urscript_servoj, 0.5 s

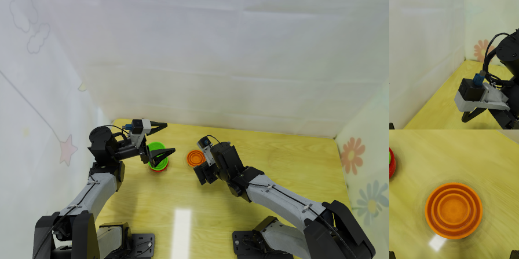R joints 35 68 28 -6 0 0, 260 -49 83, 57 40 -72, 57 -82 0, 91. L joints 2 70 27 42 76 0, 270 76 246, 28 -96 0, -96 -28 2, 91. Camera -86 5 852, 54 -2 -84, -2 -100 1
servoj([0.6059, 1.1922, 0.4947, -0.1037, 0.0009, 0.0013]) # right
rq_move(3) # right
servoj([0.0348, 1.2187, 0.4686, 0.7347, 1.3180, -0.0021]) # left
rq_move(2) # left

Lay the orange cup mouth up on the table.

servoj([0.6026, 1.1748, 0.4940, -0.1195, -0.0054, 0.0027]) # right
rq_move(0) # right
rq_move(0) # left
